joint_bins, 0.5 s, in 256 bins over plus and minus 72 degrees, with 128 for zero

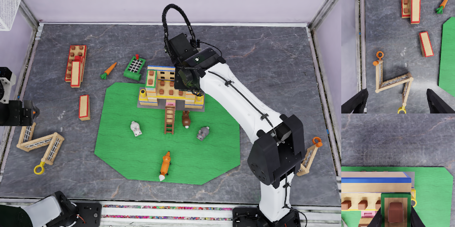R joints 35 117 106 -62 13 35, 400 -69 137, 37 -2 -93, -5 -100 0, 31. L joints 30 75 73 -66 12 28, 266 415 196, 41 0 -91, 0 -100 1, 84. Camera -1 -28 863, 38 3 -93, 3 -100 -2

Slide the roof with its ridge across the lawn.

128 128 127 129 128 128 147 128 128 128 128 128 128 235
